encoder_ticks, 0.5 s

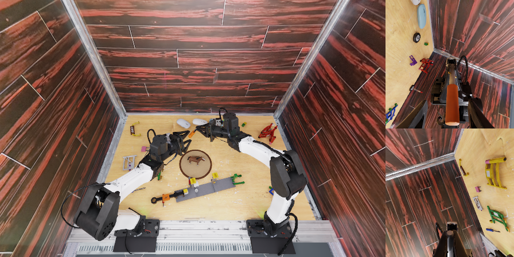R joints 27 105 74 12 -37 93, 423 19 238, 40 87 -28, -35 -13 -93, 9. L joints -26 77 41 26 17 -107, 359 76 248, 71 -68 -18, 36 13 92, 48. Camera -114 51 911, 62 0 -78, 0 -100 0
2356,3248,2888,2182,1624,3103,9,1753,2927,2514,2348,2247,832,48

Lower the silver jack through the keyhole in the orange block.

2356,3248,2888,2179,1624,3103,0,1745,2972,2550,2365,2232,829,48
